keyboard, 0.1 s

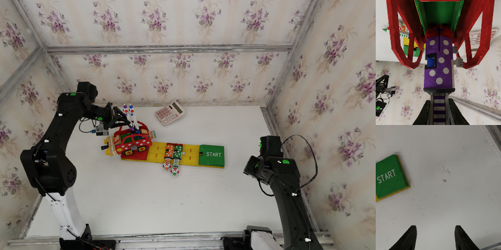R 268 716 368, 5 91 42, 88 16 -45, 50. L -254 643 564, 72 65 25, -32 -1 95, 22. Camera 878, 1 76 65, 100 -1 0

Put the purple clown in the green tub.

L> f10 w2 k1 x22
